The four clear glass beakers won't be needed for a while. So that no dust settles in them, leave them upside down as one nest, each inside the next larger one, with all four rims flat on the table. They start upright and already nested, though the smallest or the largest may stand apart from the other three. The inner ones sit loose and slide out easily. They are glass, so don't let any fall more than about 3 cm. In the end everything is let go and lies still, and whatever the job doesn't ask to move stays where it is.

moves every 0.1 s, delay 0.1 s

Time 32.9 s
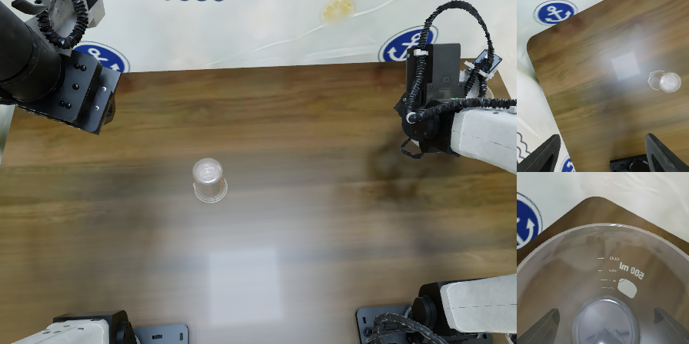C564 R589634346556569547567497426087 L451591318495594533596514475080

R482496461481507521490
R481494461482506520490
R480494460483506520490
R480495459482506520490
R480494460482506520490
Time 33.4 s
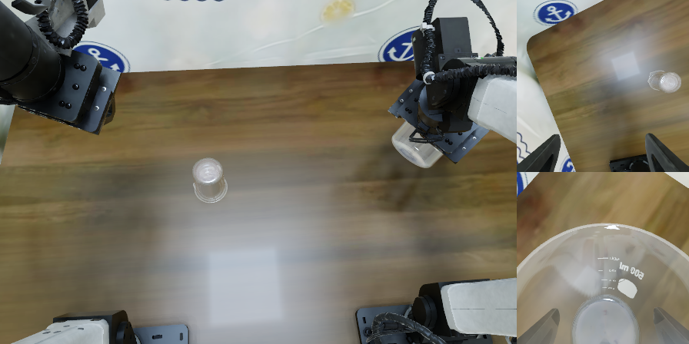C564 R581634338537588529565498424087 L451591318495594533596514475080

R480494461482505520490
R479496461481504520490
R480499461480503521490
R479500462480502521490
R480504464479502521490
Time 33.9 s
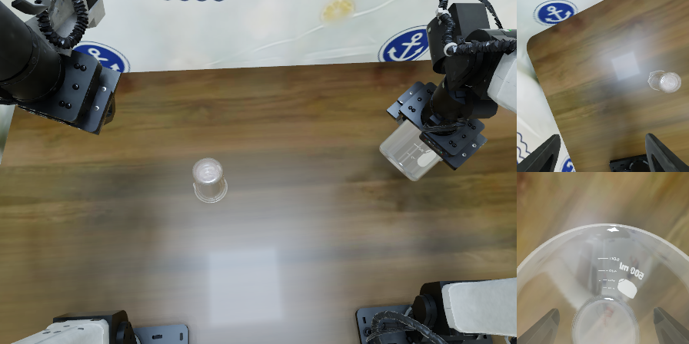C564 R575632331514598515563503423087 L451591318495594533596514475080

R480506466478501521490
R482510469478500521490
R484513471479499522490
R487514474480499521490
R490512477480499519490
